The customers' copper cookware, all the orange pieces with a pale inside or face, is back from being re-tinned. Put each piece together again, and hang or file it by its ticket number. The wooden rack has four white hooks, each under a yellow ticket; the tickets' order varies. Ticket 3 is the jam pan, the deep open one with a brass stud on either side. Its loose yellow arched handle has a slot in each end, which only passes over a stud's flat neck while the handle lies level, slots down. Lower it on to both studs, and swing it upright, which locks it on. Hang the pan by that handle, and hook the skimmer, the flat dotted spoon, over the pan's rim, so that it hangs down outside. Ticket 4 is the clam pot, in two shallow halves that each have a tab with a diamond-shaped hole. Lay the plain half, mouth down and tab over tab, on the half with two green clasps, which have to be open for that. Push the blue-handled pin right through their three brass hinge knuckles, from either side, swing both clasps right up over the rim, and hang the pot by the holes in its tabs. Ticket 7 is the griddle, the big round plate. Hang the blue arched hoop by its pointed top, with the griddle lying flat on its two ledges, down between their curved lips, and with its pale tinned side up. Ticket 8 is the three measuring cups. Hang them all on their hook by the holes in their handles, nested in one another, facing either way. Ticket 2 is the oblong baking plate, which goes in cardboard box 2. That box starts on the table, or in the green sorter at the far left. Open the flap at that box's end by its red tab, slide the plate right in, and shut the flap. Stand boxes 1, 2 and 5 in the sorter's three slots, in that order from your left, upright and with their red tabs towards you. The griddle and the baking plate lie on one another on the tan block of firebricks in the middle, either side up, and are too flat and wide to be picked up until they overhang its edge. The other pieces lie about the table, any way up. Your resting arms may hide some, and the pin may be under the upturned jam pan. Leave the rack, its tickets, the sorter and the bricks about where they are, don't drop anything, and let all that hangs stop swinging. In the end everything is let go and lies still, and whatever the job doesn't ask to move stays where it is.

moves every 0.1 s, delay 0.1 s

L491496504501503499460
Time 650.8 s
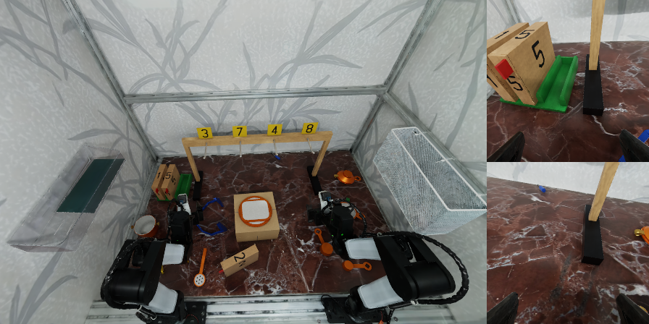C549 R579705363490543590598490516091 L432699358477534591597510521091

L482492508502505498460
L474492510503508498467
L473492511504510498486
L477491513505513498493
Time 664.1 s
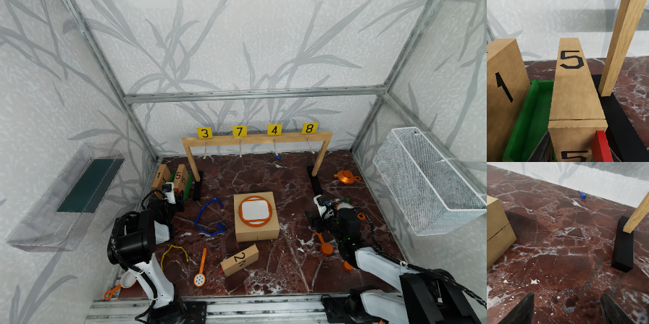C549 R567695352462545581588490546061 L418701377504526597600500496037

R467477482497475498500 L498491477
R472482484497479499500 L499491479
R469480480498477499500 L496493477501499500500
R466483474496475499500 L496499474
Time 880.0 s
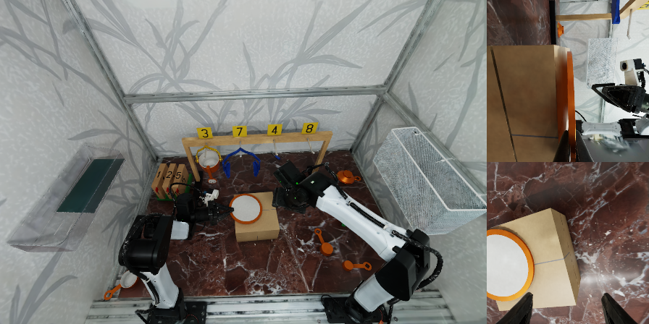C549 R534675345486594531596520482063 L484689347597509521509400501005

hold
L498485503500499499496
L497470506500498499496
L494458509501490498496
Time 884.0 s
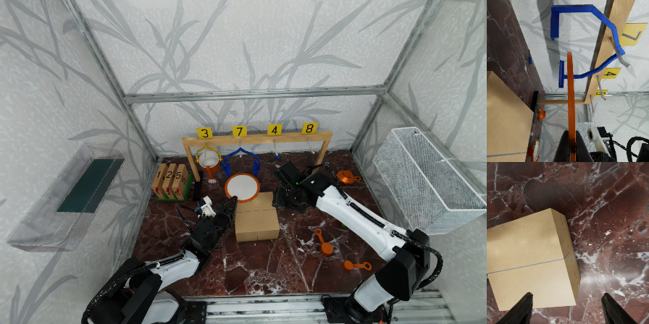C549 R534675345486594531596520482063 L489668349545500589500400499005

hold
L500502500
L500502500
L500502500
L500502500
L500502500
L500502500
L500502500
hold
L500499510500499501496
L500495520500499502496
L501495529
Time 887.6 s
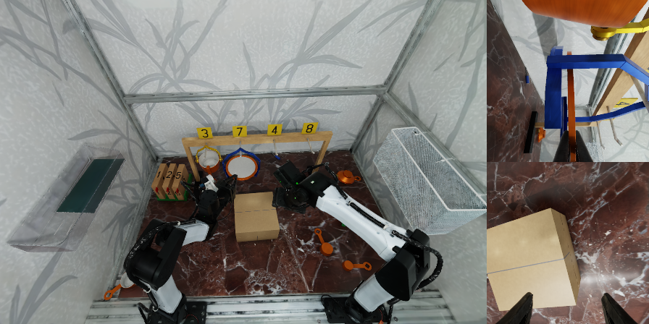C549 R534675345486594531596520482063 L488670376544500590502400499005

hold
hold
L500503500
L500506500
L499509500
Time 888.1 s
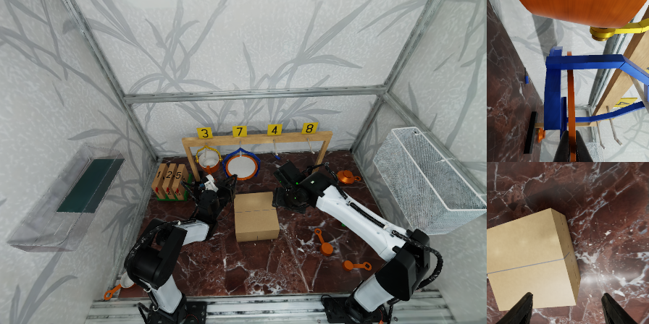C549 R534675345486594531596520482063 L488671377544500590502400499005

L499510499499500501496
L499508499
L499505498
L499505498
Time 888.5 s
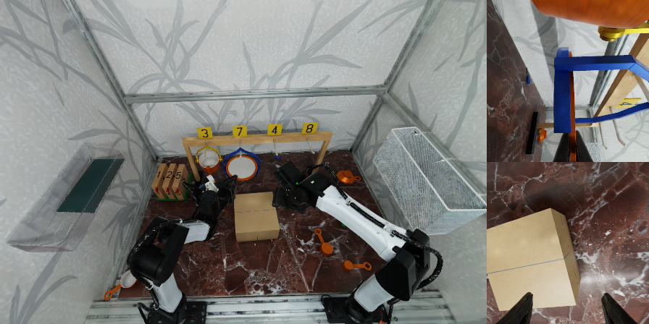C549 R534675345486594531596520482063 L488672377544500590502400499005

L499505498
L499505498
L499506498
L499506498
L499506498
L499505498
L499504498
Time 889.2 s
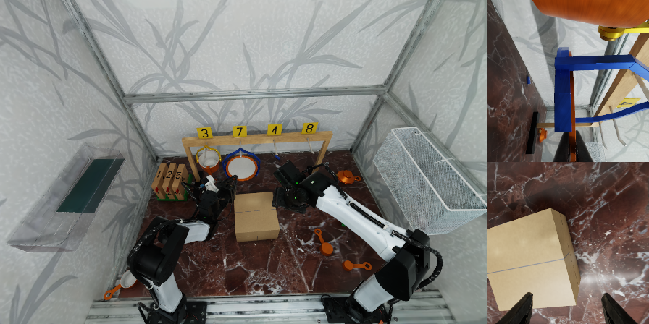C549 R534675345486594531596520482063 L488673377544500590502400499005

L499502499
hold
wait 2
L500501500500500500530
L500501500500500500530
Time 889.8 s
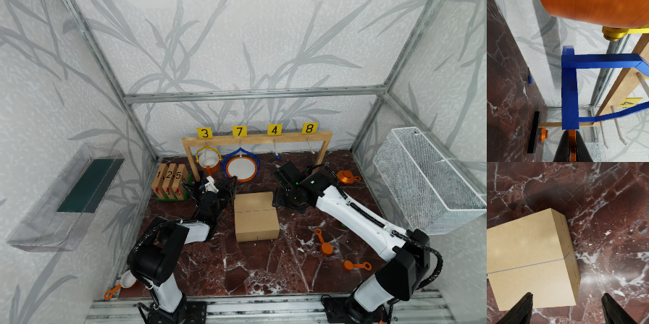C549 R534675345486594531596520482063 L488672376544500590502400499012

L500502500499500500521
L500509500496500502500
L500511500495500502500
L500511500495500502500
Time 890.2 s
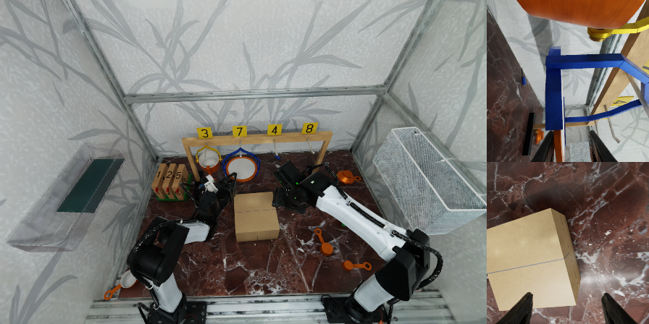C549 R534675345486594531596520482063 L488671376544497590501400496033

L500511500496500502500
L500510500497500501500
L496505491
L492502484
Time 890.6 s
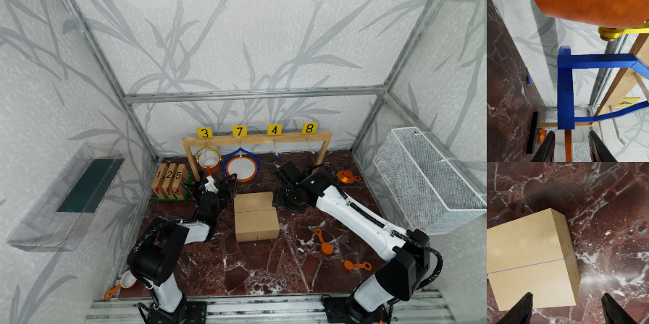C549 R534675345486594531596520482063 L488673376544500590502400499033

L490498479
L493490485
L495490488
L495496490
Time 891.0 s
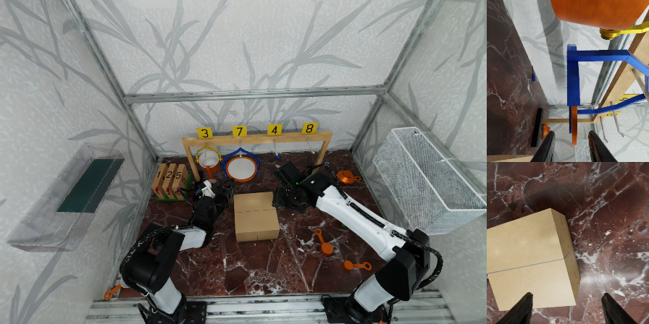C549 R534675345486594531596520482063 L485673371544502590503400500033

L494500489
L494496490
L495492490503500499500
L496490490504500498500
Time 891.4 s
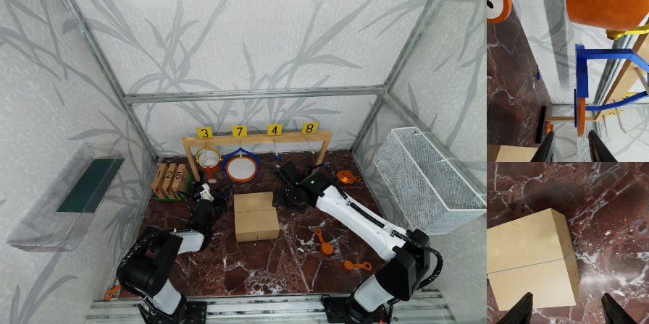C549 R534675345486594531596520482063 L484676368544505590504400503033

L496490490504500498500
L497490492504500498500
L498490495504500498500
L499489498504500498500
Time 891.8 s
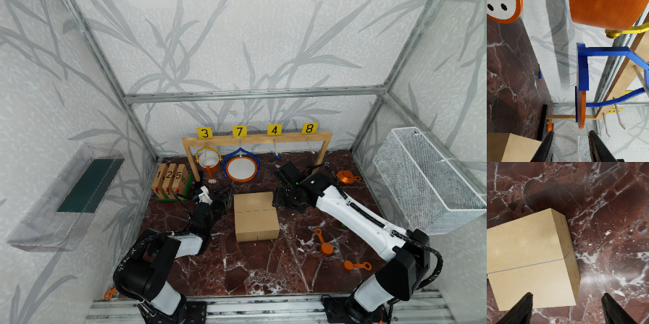C549 R534675345486594531596520482063 L483676365544505590504400503033

L499489498504500498500
L499490498504500498500
L499490498504500498500
L499491499503500499500
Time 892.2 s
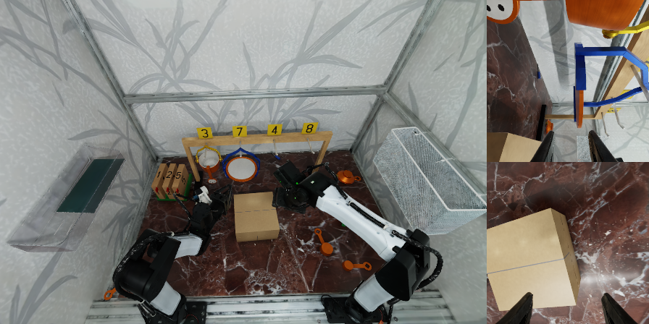C549 R534675345486594531596520482063 L483675365544503590503400501033

L500493499
L500496500
hold
hold
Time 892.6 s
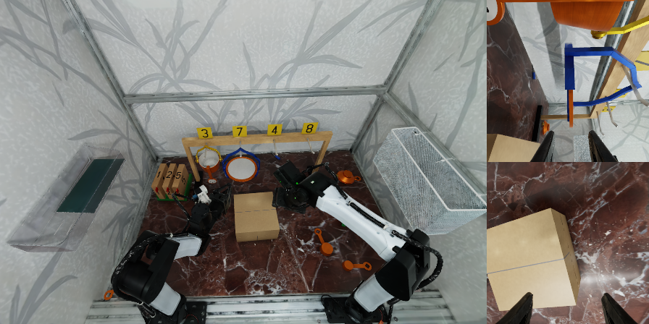C549 R534675345486594531596520482063 L482673365544500590502400499033

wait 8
R510502502499508501500
R521504505497516502500
R530508507496523503500
R533510507495526503500
